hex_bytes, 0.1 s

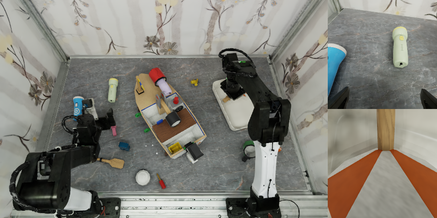R 327 827 487, 26 96 11, 49 -3 -87, 12. L -289 796 382, -5 46 89, 99 -6 9, 101. Camera 858, 0 89 45, 100 0 0

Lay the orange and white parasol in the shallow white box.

800800800800800800FFF800800800800800800000
